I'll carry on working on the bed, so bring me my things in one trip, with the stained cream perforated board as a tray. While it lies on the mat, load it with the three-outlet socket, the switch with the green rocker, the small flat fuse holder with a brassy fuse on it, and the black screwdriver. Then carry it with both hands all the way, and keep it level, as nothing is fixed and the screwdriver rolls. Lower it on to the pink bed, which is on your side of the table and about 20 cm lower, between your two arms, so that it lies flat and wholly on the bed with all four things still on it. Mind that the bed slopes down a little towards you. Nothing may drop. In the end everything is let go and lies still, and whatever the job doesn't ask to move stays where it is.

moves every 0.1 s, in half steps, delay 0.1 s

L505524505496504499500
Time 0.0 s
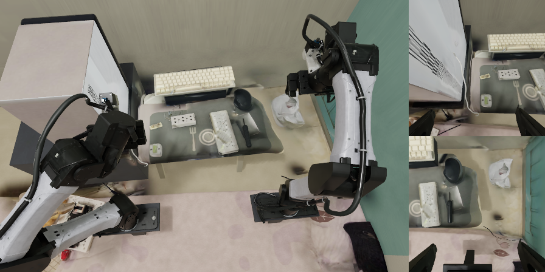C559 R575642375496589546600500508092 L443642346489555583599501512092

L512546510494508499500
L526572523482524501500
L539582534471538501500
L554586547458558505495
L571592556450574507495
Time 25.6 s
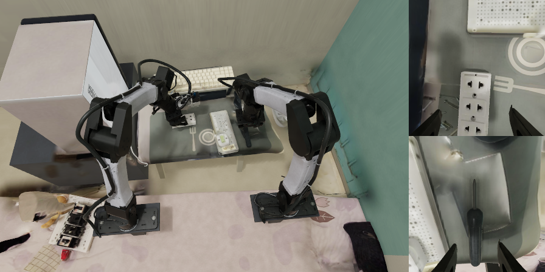C559 R543706383505599511599493510044 L479703395541589519525509404077

R501510494
R501510494
R501508496
R500506498
R500504498
R500504500
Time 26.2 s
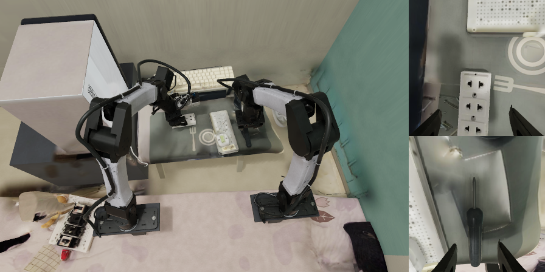C559 R543706382507599511599492510044 L479703395541589519525509403077

R500504500
R500504498
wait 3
R500518500498498500500
R498534500
R499544496496496499500
R499546494496494499500
R499534496
R501524496
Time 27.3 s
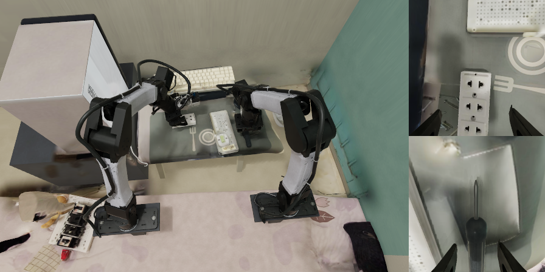C559 R543713383507599511599492510044 L479703395541589519525509403077

R499514496
R498510498
R498506498
R498504498
R498504498498496500495
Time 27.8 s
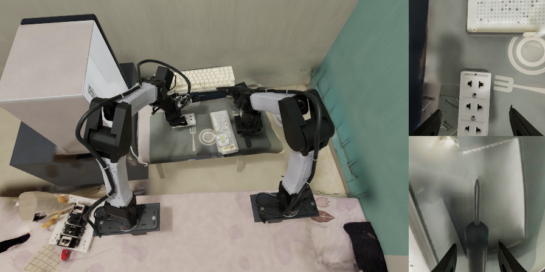C559 R543716382507599511599492510044 L479703395541589519525509403077

R498504498498496500495
R500504498498496500490
R502504498498498500490
R502504498498498500490
R502504498498498500490
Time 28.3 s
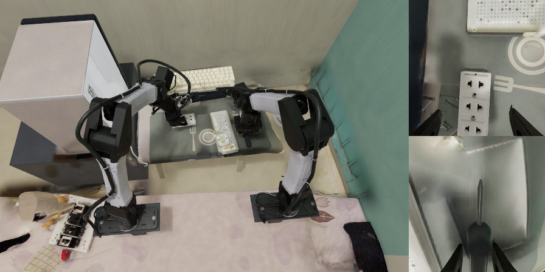C559 R542716382506599511599492511030 L479703395541589519525509403077

R502504498498498500490
R504502499498498500490
R504502499498498500490
R502502498498498500495
R504502499498498500495
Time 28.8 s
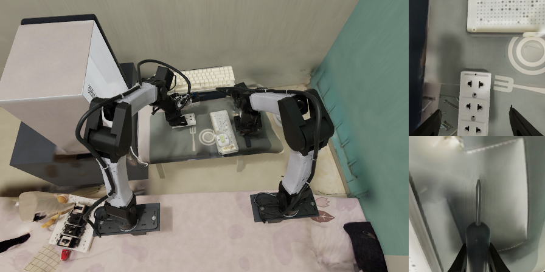C559 R542716382506599511599493511022 L479703395541589519525509403077

R498478510498498500495
R494452521498498500505
R481418525
R466392530509496504500
R432412528511490506500
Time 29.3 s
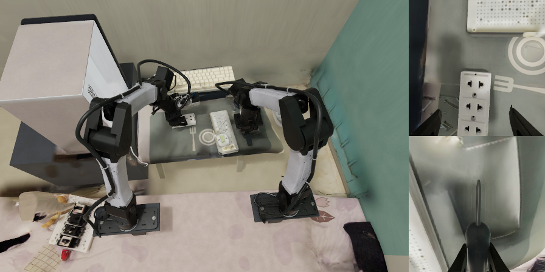C559 R542710382509599506599491513022 L479703395541589519525509403077

R404438525513488506500
R410476526511492506500
R431514522506496503500
R468528517
R482518519506504503500
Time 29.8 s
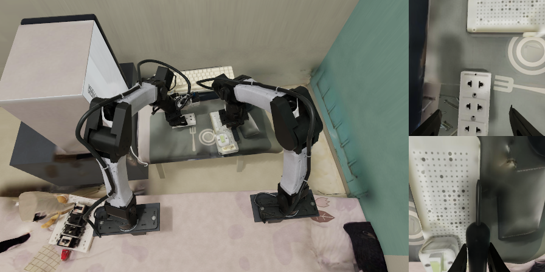C559 R528707383507599508597491521022 L479703395541589519525509403077

R491500517508504503500
R496494509
R499496504
R499496504
R499496504
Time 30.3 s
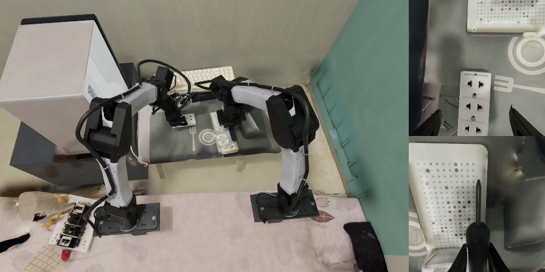C559 R526708385506599510598492520022 L479703395541589519525509403077

R499496504
R500496502
R500496502
R500496502
R500496502
R500496502
R500496502
R500496502
R500496502
R500496502
R498496502
R498496502
R498496502
R500496502
R500496502
R500496502
R500496502
R498496502
R500496502
R500496502
R497504504500502500507 L503514505
R495512503500504500500 L506530509
R495516503 L509544508
R496520501500504500500 L508560503493500503500
R501524496 L507562495489500502500
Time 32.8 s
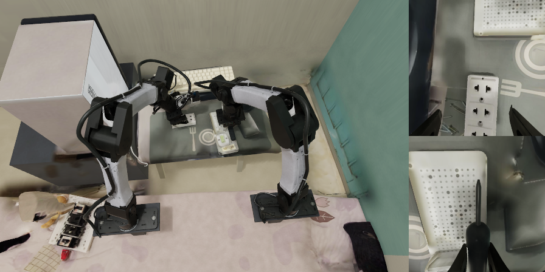C559 R525708386505599513598493518022 L479704398542588522525513404077

R503526492494502497500 L505554493491500502500
R506524491492502497500 L504538491493500503500
R503520492494502497500 L504530491493500503500
R503516492494500497519 L503526492494500501495
R503516492496500497519 L505524495494500501495
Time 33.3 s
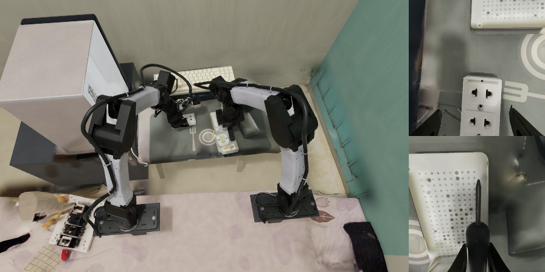C559 R525710386505599513598493517026 L479709398542588521525511404076

R503516492496500497511 L505524493493500503494
R503516492 L505524493493500503494
R503514492 L503522492494500501494
R503514492 L503522492494500501494
R503514492 L505522493494500501494
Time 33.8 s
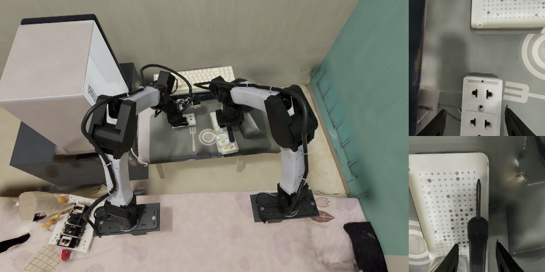C559 R525710387505599513598493517040 L479710398542588521525511404065

R503514492 L505522493494500501494
R503514492 L505522493493500503494
R503514492 L505522493493500503494
R505512493 L503522494493500503494
R503506496 L503522494493500503494
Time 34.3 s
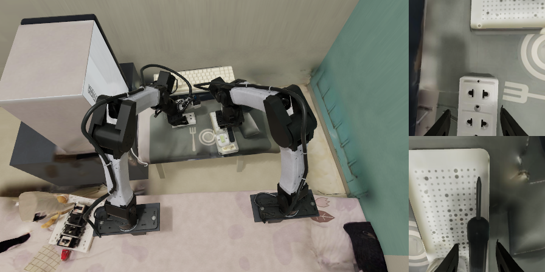C559 R525711386506599512598492517040 L480710398542588521525511404054

L503522494495500503494
L503522494495500503494
L503522494493500503495
L503522494493500503507
R494478511 L503522494495500503500
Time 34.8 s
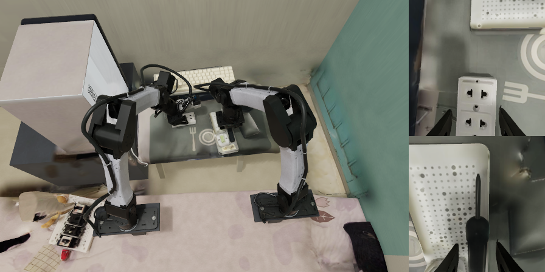C559 R525711386506599511598492517040 L480710398542588521525511404052

R488454522 L503522494495500503500
R483424513511500504500 L507498505493500503500
R481402503524498511500 L513472517493500503500
R488412453544498516538 L521438520496490501500
R500422414559496521538 L526408525502482500500
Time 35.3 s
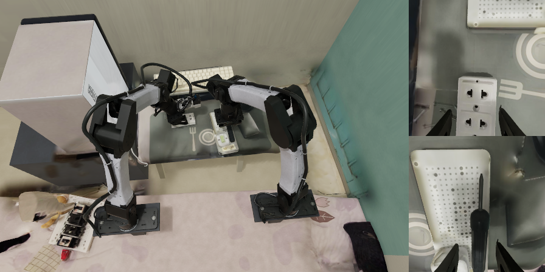C559 R524705384506599514598491518051 L479708397541589517525507403052

R509450386565498522530 L540414514502456500500
R516470383565500520514 L556418504504436499500
R518500402558504517506 L564430497505418497500
R518520424554506516500 L558446494501408496500
R519536463537512509500 L548472493496400497500
